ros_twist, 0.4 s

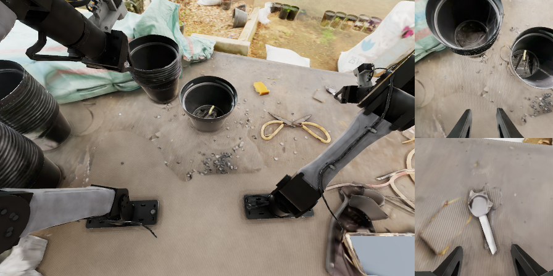R 426 -631 31, 67 -4 -74, -7 -100 -1, 61. L 282 169 301, 54 -14 -83, -26 -97 0, 30. Camera -85 -7 555, 52 -4 -85, -5 -100 1

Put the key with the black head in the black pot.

right_twist: {linear: {x: 0.000, y: -0.001, z: -0.001}, angular: {x: 0.01, y: 0.00, z: 0.01}}
right_gripper: {position: 0.062}
left_twist: {linear: {x: 0.000, y: 0.000, z: 0.000}, angular: {x: 0.00, y: 0.00, z: 0.00}}
left_gripper: {position: 0.030}
